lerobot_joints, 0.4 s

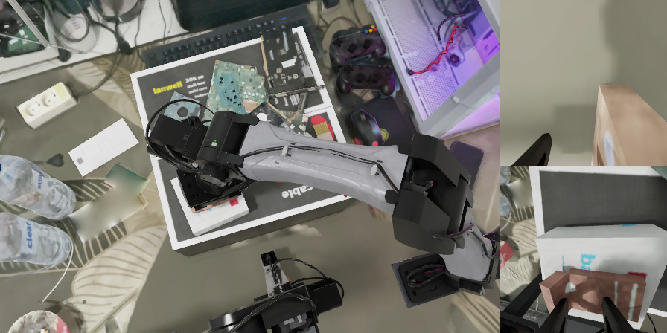R joints 54 126 107 -61 -8 49, 250 84 285, -3 22 -98, 9 -97 -22, 35. L joints -87 142 58 -5 1 -89, 17 2 16, -1 0 -100, 1 -100 0, 65. Camera 81 56 1038, 25 -7 -97, -28 -96 0
{"right_j1.pos": 54.2, "right_j2.pos": 126.2, "right_j3.pos": 106.9, "right_j4.pos": -61.0, "right_j5.pos": -7.9, "right_j6.pos": 49.5, "right_grip.pos": 38, "left_j1.pos": -87.5, "left_j2.pos": 142.0, "left_j3.pos": 57.5, "left_j4.pos": -5.0, "left_j5.pos": 0.7, "left_j6.pos": -88.7, "left_grip.pos": 70}

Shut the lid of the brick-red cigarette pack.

{"right_j1.pos": 54.3, "right_j2.pos": 126.8, "right_j3.pos": 107.4, "right_j4.pos": -62.1, "right_j5.pos": -7.3, "right_j6.pos": 49.5, "right_grip.pos": 40, "left_j1.pos": -87.5, "left_j2.pos": 142.0, "left_j3.pos": 57.5, "left_j4.pos": -5.0, "left_j5.pos": 0.7, "left_j6.pos": -88.7, "left_grip.pos": 59}
